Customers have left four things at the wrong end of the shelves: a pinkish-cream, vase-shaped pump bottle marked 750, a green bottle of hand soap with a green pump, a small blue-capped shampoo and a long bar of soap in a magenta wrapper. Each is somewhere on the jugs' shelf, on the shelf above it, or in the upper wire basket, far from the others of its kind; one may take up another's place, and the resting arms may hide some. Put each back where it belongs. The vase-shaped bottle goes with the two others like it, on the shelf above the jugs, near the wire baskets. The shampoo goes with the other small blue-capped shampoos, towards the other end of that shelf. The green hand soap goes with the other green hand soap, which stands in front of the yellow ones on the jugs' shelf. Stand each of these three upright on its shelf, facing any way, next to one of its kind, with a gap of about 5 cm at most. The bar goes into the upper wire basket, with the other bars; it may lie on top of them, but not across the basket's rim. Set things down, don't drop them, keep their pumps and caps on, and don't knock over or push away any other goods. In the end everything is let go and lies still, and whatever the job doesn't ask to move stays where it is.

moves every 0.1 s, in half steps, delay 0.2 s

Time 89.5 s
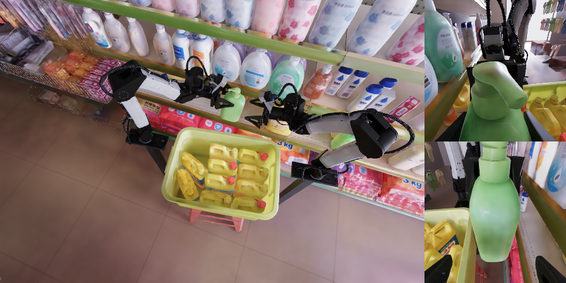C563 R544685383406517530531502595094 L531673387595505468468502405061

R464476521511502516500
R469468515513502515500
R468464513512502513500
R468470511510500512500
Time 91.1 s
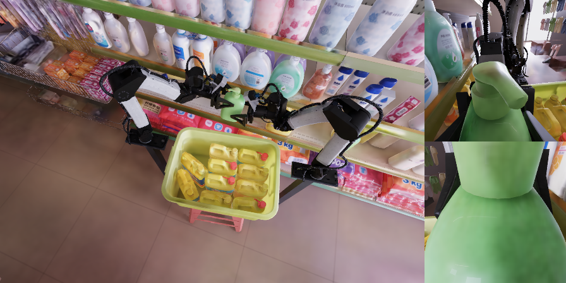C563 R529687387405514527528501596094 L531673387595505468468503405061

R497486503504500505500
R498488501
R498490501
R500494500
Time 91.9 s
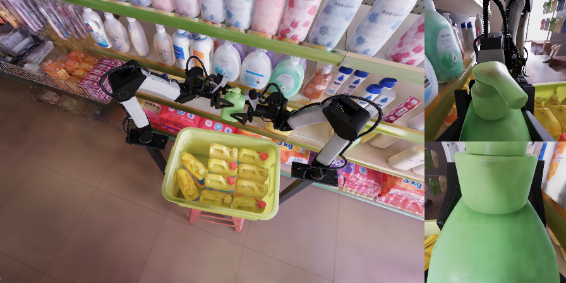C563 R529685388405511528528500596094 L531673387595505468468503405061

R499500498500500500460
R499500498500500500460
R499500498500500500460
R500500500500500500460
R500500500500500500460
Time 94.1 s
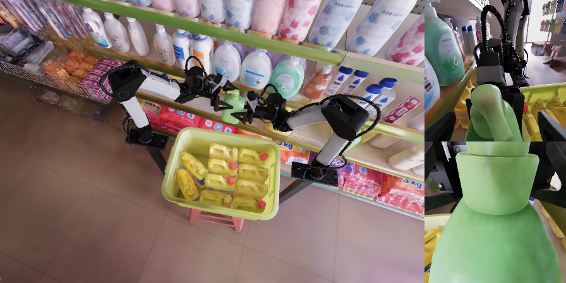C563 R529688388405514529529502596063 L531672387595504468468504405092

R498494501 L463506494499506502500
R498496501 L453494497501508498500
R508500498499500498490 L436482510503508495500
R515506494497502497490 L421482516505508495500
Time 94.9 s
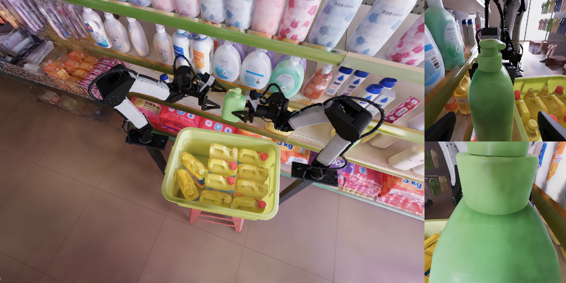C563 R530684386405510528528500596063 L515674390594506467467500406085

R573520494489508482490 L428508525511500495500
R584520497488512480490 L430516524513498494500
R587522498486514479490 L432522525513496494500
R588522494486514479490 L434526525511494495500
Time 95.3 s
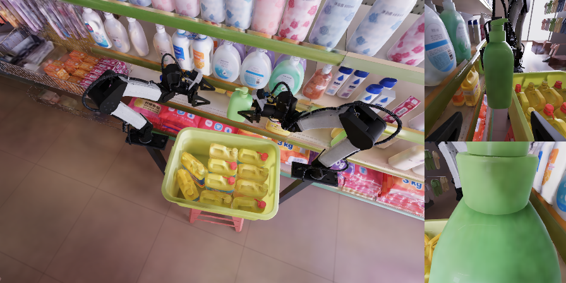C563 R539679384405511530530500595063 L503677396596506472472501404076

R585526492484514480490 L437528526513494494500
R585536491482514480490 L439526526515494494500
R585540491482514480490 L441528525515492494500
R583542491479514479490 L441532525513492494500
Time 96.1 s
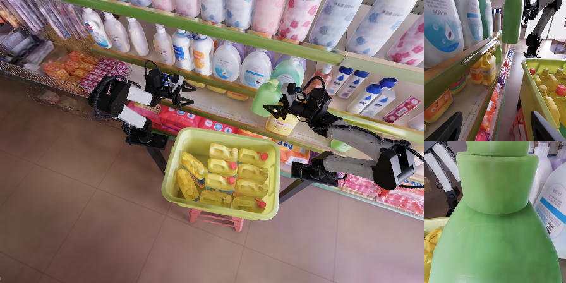C563 R566666382412511546546496589063 L482691408599508490490499400076

R575538487477516486490 L443534527513486496500
R575534487478516488490 L443532527515486496500
R575526485478516490490 L441534527513484496500
R575520485481518491490 L441532535515484496500
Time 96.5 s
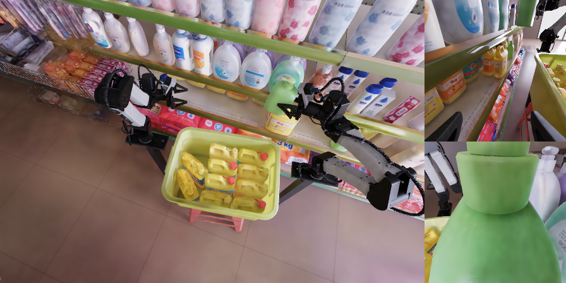C563 R579662380417511555555494583062 L472699415600508503503499400076

R574516481481518493490 L442530537515482496500
R569514478482518497490 L444526545518482497500
R566512477481518499490 L443522549520484498500
R543520482479510500490 L460508536520492498500
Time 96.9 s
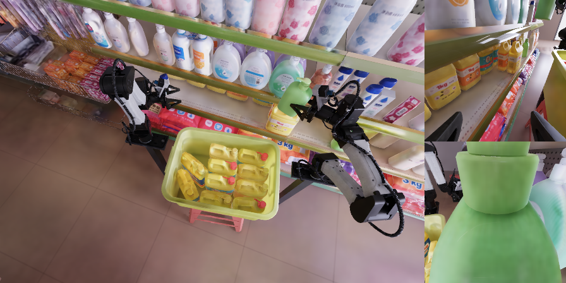C563 R593660378426510567566492574062 L462706422598508518519497402076

R543522484476512503490 L458510541520490498500
R549524484477516507490 L452518545515488500500
R562520483477524508490 L442532552510482499500
R563516482479528512490 L439532557511480501500
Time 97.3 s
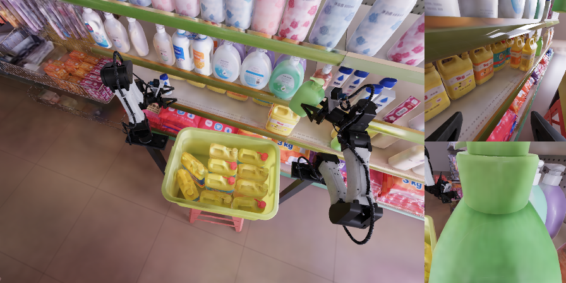C563 R602657375435509575575490566062 L455710428596507529529499404076

R533520484477514515490 L459520539511490501500
R527522484478512519490 L458518541513488502500
R531528485476514524490 L453524547512486505500
R530528489476514524490 L457524539509488504500
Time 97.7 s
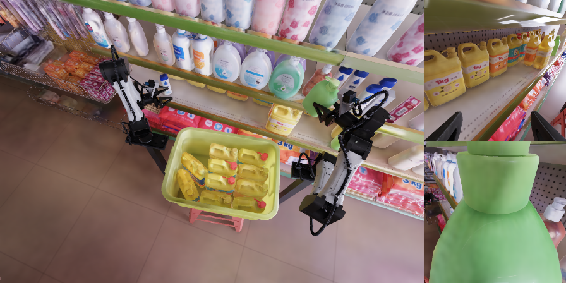C563 R611654372448506585584485552062 L448715435592508538538499408076

R540526493479520527490 L452526545508486506500
R537524490480520531490 L447530548509484508500
R548522486483528536490 L437544555502480506500
R557520488486534539490 L435552556497478505500
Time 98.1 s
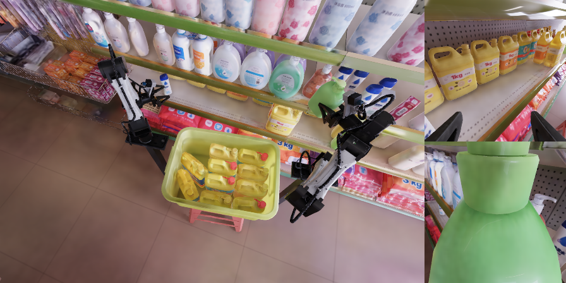C563 R618653371461504592591484539062 L441718441589508545545502411076

R558522486489534543490 L437552555497480503500
R560522485492536546490 L437548557497480505500
R570524482495538547490 L436546560500482506500
R578528480498540551490 L436546560500482506500
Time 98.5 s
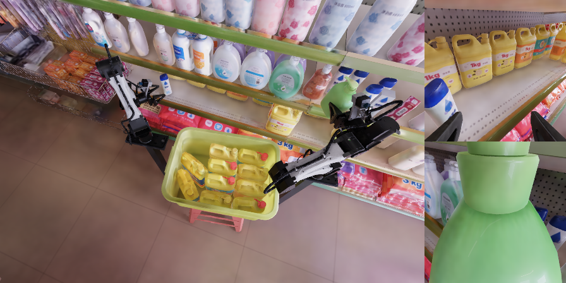C563 R629652369488503599597481513062 L431726449583511554555500416076

R579532478501540556490 L440552561495484504500
R580532473504540559490 L446558557489486499500
R578540467510540557490 L458552558491492498500
R576544462514540556490 L468546555491498498500
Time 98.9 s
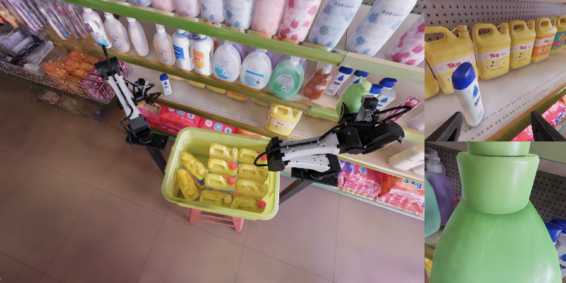C563 R642652365516503599597480485062 L423733459578513561561503421076

R554542470517526553490 L479536537491500498500
R555544466521524552490 L492528529493504498500
R560546462525528551490 L500530523493506498500
R553544466525524553490 L503528518495506497500
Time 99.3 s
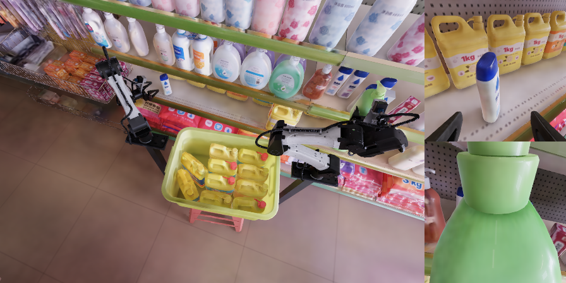C563 R652654360538504593591478464062 L418736466578515561562502421076

R557552461529518550490 L506522513498506499500
R563558457527514544490 L510520507498506499500
R568560454528514542490 L510518507
R573564448528512540490 L508516506
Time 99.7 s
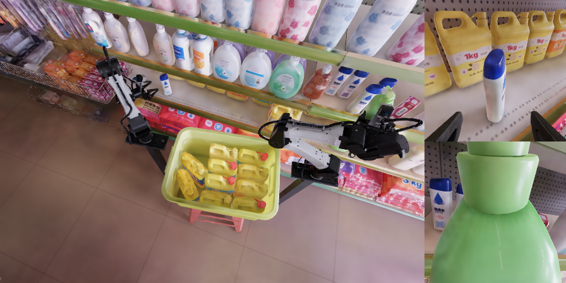C563 R661657355551505586584478451062 L417737469578515560561500421076

R569568449526508534490 L507516504
R565566452526506532490 L507516502
R564574455523504531490 L507516502
R563578457521502529490 L507516502
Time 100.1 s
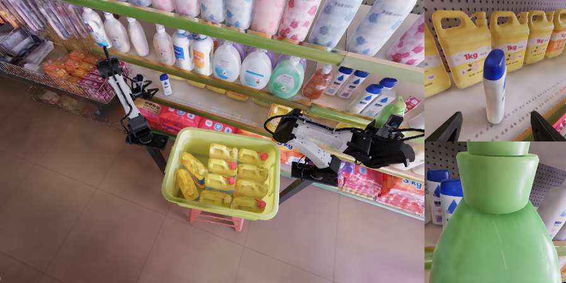C563 R671662347558504581580480444062 L418737469578515560561500421076

R559578460518502528490 L506514500
R558586463516500529490 L504508499
R557594465516500529490
R550598471514500527490
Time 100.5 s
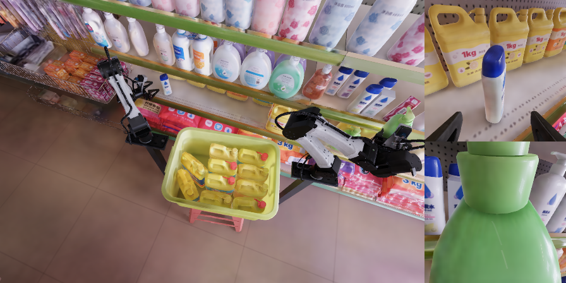C563 R681669341559504581579479443062 L418740469579515559560499420076

R547606476511500526490
R546606479511500524490
R539600485510496522490
R542602486510496522490
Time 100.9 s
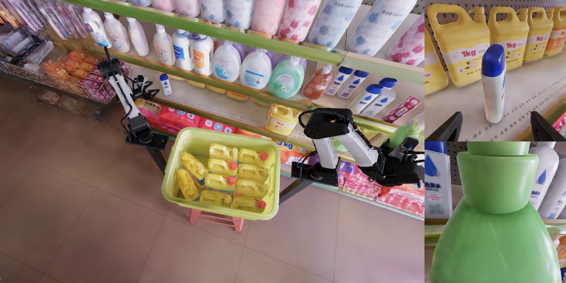C563 R691679335561506579579481441062 L418740470579516559560500420076

R544600486508496521490
R544594487507496519490
R542594488507496517490
R542592488506496515490
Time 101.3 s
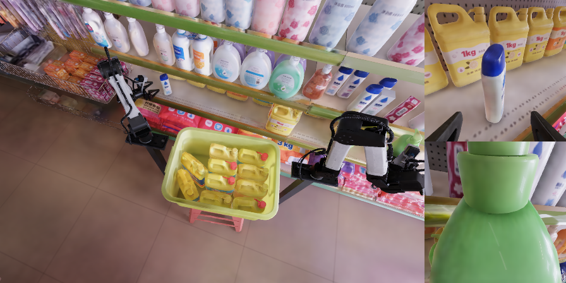C563 R700691332561508579579481441062 L418740470579516559560500420076

R539596491507496517490
R536602494508496521490
R534606496508498523490
R530610498511498524490
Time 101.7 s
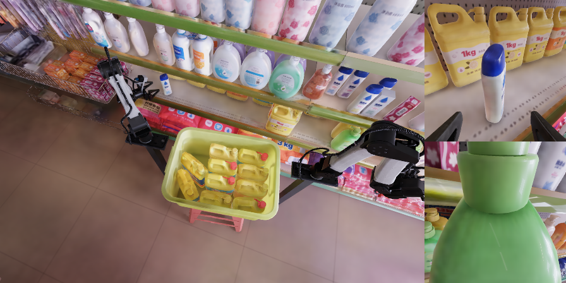C563 R709701329562509578578477442062 L418740470579516559560500420076

R528616503511498526490
R524620506512498528490
R523618508513500530490
R513616517516500533490
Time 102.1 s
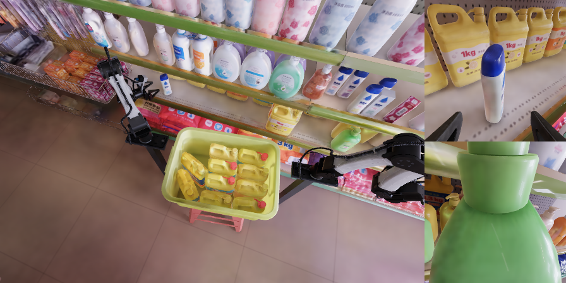C563 R717712327562511578577474442062 L418740469579515559560500420076

R504612522517498537490
R495606526518498541490
R488598524518498541490
R483592521518498541490
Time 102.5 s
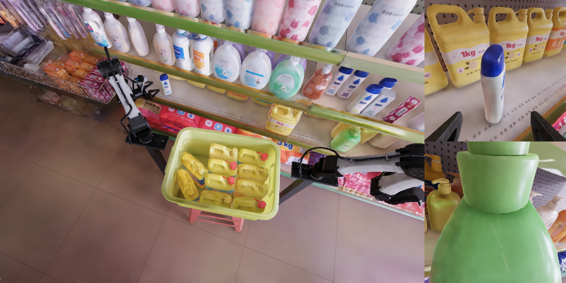C563 R723722328562512577577474442062 L419740469579515559560500420076

R478586519517498539490
R471580523518498541490
R468576526518496541490
R465576531518494543490
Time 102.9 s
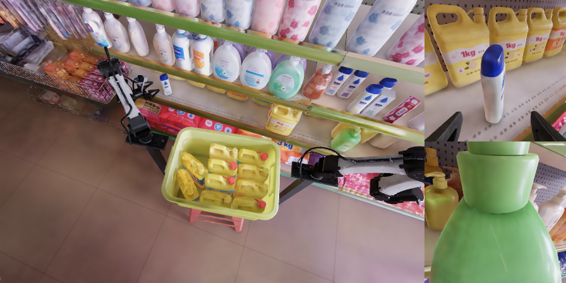C563 R726725329562512577577476441062 L419740469579515559560500420076

R463580531519494545490
R463580529519494545490
R461580525519496545490
R461576524516496543490
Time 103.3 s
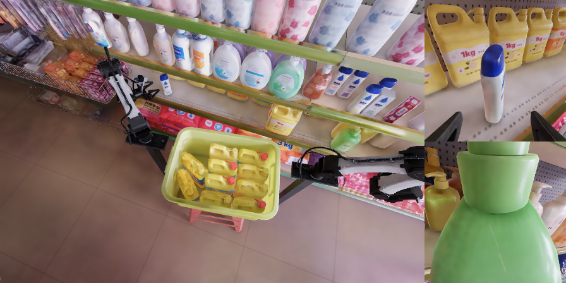C563 R726727331561513578579478443062 L419740469579515559560500420076

R462572519516496541490
R461570517515496539490
R461570515515496539490
R461570515515496539490
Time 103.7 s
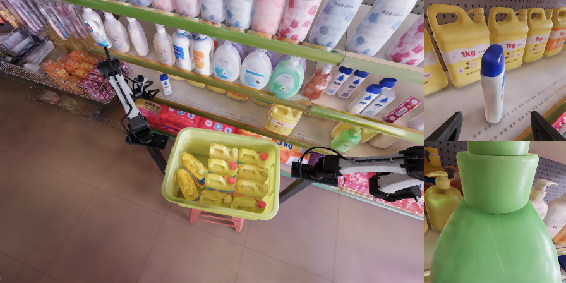C563 R726727332560513579579479443062 L419740469579515559560500420076

R461570515515496539490
R461570515515496539490
R463564515515496537490
R466552514514496534490
R472536512512496528490
R476524511510496522490
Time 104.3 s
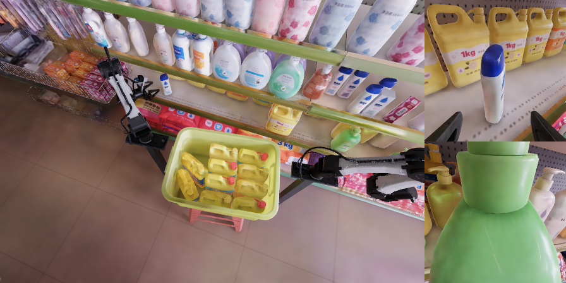C563 R724733333559516579581487442062 L419740469579515559560500420076

R480518510509496516490
R482512509506498513490
R485508506505498511490
R491504505504498507490
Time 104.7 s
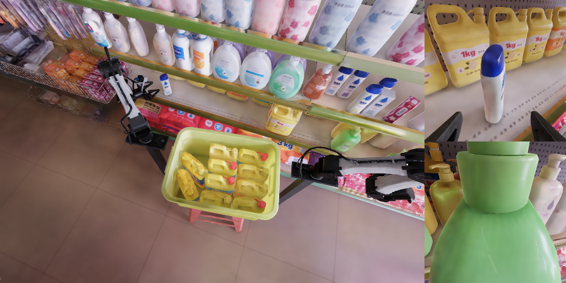C563 R722736334558518580581494442062 L419740469579515559560500420076

R497498503
R501494502
R501494502
R502496499
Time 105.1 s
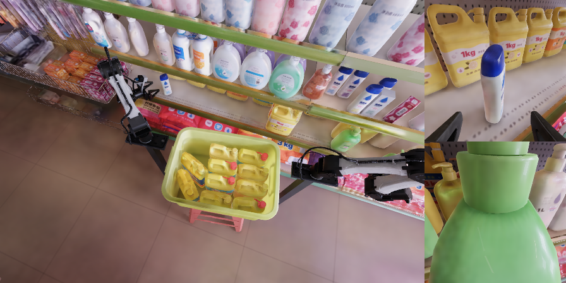C563 R721737334557518580582498443062 L419740469579515559560500420076

R505498509499492496490 L506502498499506498493
R507502517500486494490 L513504496496510495493
R508504535500480494490 L520506498496516495500
R507506548500476492490 L525508501495518495500
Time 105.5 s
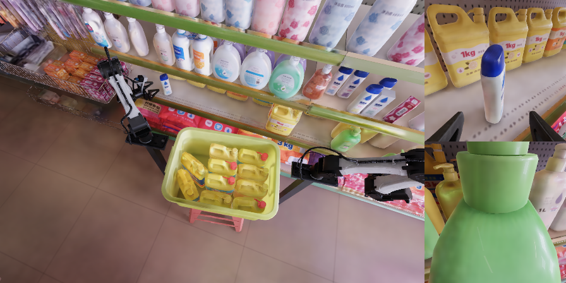C563 R720737335555518582583499444062 L418740470580515558559500419070

R505514567500476494490 L529508506496520495500
R502518580500474494490 L529506508496522495500
R504516565500482494490 L528508503495518495500
R512512563499484490490 L526506503495518495500
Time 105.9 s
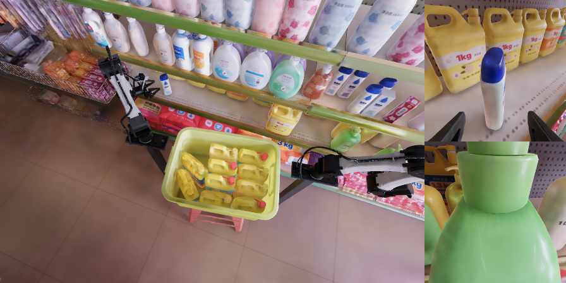C563 R720739346543517589590499456062 L421740473585514551551501414070

R521508560498488486490 L528506503492518494500
R527504551498492486490 L523504502492516494500
R523508560498492486490 L534504501493512496500
R522512564498496486490 L542504501493510496500
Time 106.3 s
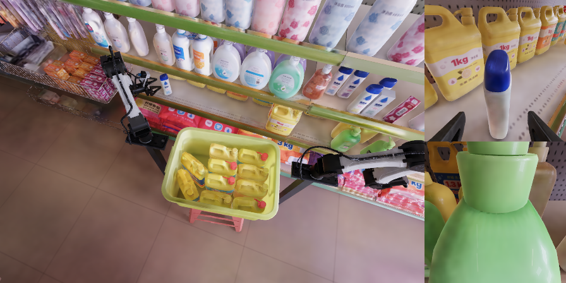C563 R719742358532516593594501467062 L423740478589515544544503410070

R525512551498500484490 L540506501495508497500
R526514534496504487490 L532504503496504499500
R530514518496508487490 L520502503
R536516509496512487490 L515502500
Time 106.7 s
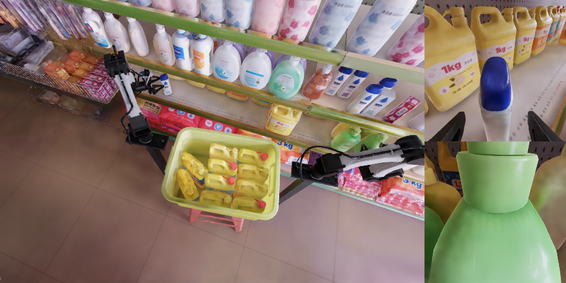C563 R717745369524515596597502476062 L428740479591514539539503408070

R536518502496514487490 L516502499
R530518502496512487490 L518504499
R527514501497512488490 L519504501
R527510499495512489490 L517508501
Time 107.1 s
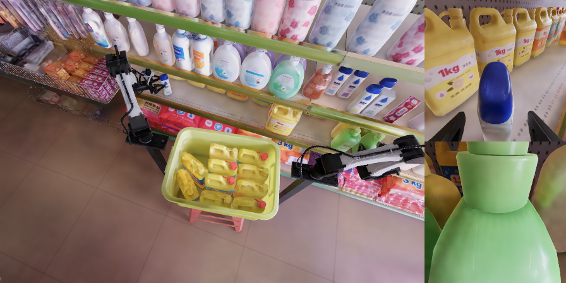C563 R717748370524515596597501475062 L430740480591514539539502408070

R526510495495512491490 L516512499494498502500
R517512495495510495490 L515518496492498500500
R512514497496510499490 L517522493490498501500
R505518496496508501490 L514522490490498501500
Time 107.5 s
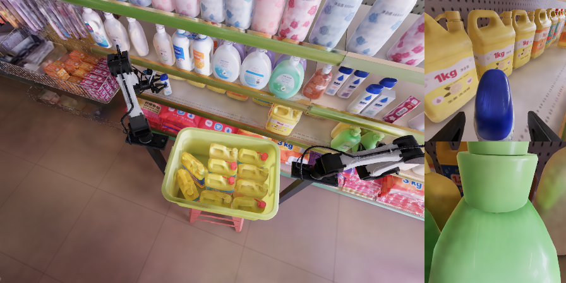C563 R718748370524514596597500476062 L432739480592513538538503408070

R499518496497506505490 L510518491490496503500
R499518496497506505490 L505514496492496502460
R499518496495506505490 L502512501495496504460
R499518496495506505490 L502510506497496503460
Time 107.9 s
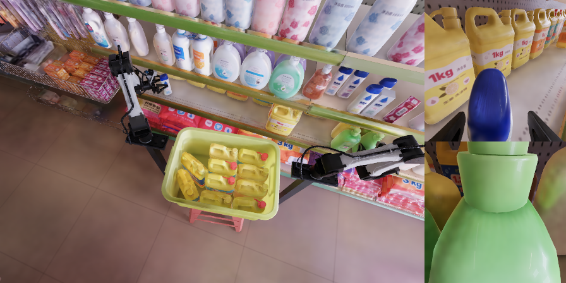C563 R718748370524514596597500476062 L433740480592513538538501407050

R499518496497506505490 L500508508497498503463
R499518496497506505490 L500508506497498503464
R499518496495506505490 L500508506497498503464
R499518498497506505490 L501500504
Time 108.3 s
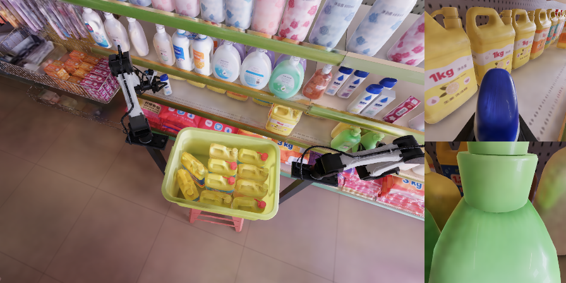C563 R718748370524514596597500476062 L433740480592513538538500408037

R499518496497506505490 L502494501
R499518496497506505490 L502494501
R501518498497506505490 L502488501499500502490
R501518498496506507490 L502482501
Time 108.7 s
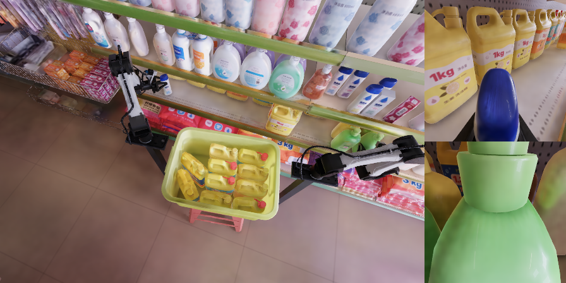C563 R718748370524514596597499476062 L433740480592513538538500408037

R501516498496506507490 L503476503501500502490
R501516498496506507490 L502472506502500501490
R501516498496506507490 L500468508
R499516498498504507490 L500470508
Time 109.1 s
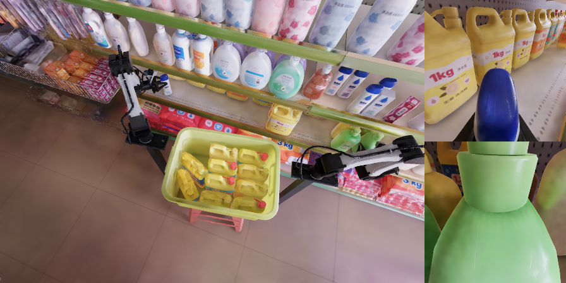C563 R717748370524514596597499476062 L433740480592513538538500407037

R499514498498504507490 L502470508
R499514498498504507490 L502470508
R499516498498504507490 L500470508
R499514498498504507490 L502470508
R499514498498504507490 L502470508
R499514498498504507490 L500470508
R499514498498504507490 L500472506
R499514498498504507490 L501480502
R499514498498504507490 L500490500
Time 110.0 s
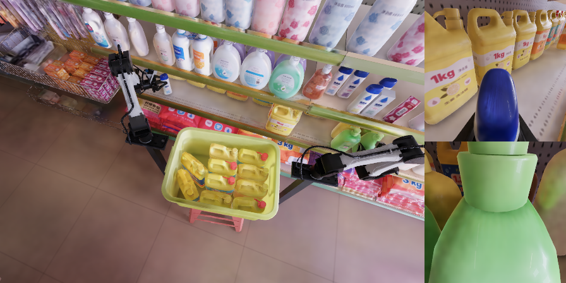C563 R718748370524514596597499476062 L433738481592514538538500408037

R499514498498504507490
R499514498498504507490 L501502496
R499514498498504507490 L501502496
R499514496498504507490 L501502496
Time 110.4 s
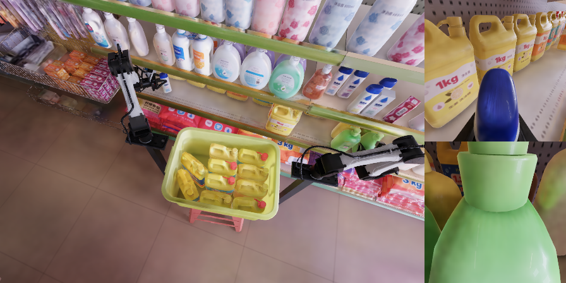C563 R718748370524514596597499476062 L433736482591514538538501408037

R499514496498504507490
R499514496498504507490
R499514498498504507490
R498502499499502504490 L495492495503496503490
R496492499501500502490 L491486492503492503490
R498488501 L483474469507492502490
R502486499 L470464454513490501490
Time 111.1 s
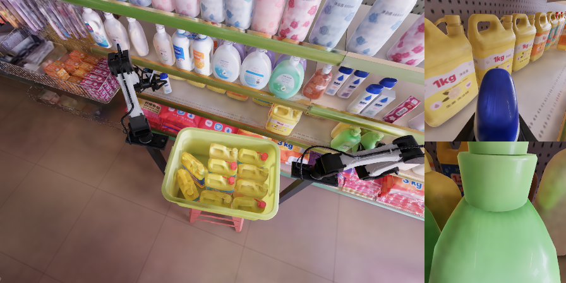C563 R718748370525514596597498475062 L434737479591514538539498408037

R504486499 L469464457515492500490
R504486499 L459476449515486502490
R504486499 L457486444513484502490
R504486499 L462492440511486503490
